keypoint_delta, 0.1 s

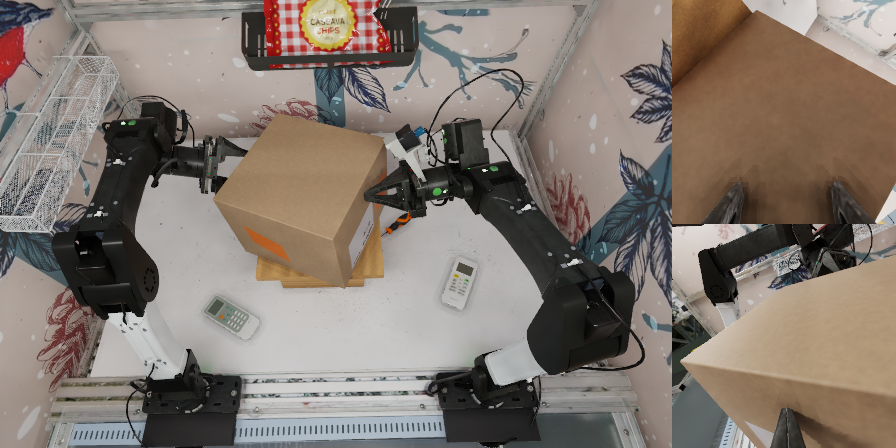R 47 571 403, -98 13 -11, -6 38 93, 0. L -194 612 501, 91 39 13, 25 -78 57, 59. Camera 899, -2 86 52, 100 3 0

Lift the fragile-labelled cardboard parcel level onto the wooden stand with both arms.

R512519491499506505502512503 L492488503499493509497506513
